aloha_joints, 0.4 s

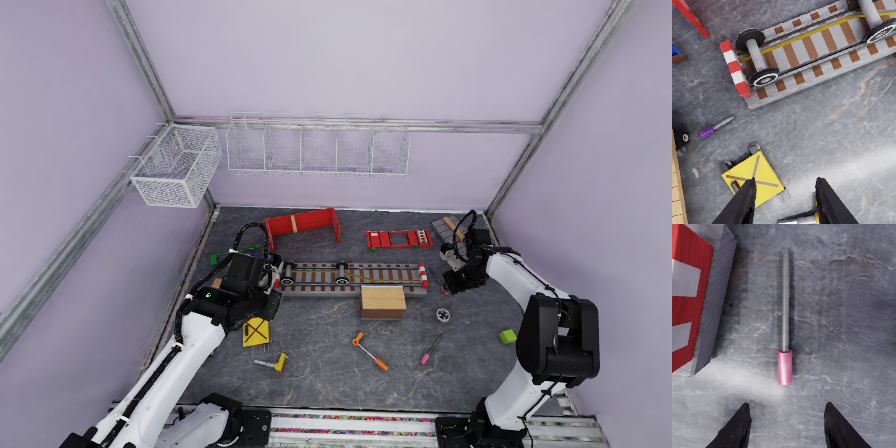R joints -3 105 74 -47 -4 -23, 377 -314 61, 20 6 -98, 33 -94 1, 48. L joints -15 64 55 -51 3 4, 266 221 170, 47 -18 -87, -35 -94 0, 39. Camera -51 50 859, 64 1 -77, 3 -100 1
[-0.258, 1.119, 0.962, -0.889, 0.049, 0.077, 0.43, -0.057, 1.829, 1.289, -0.826, -0.076, -0.406, 0.53]

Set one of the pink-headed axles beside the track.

[-0.258, 1.119, 0.962, -0.889, 0.049, 0.077, 0.44, -0.049, 1.897, 1.235, -0.700, -0.081, -0.396, 0.54]
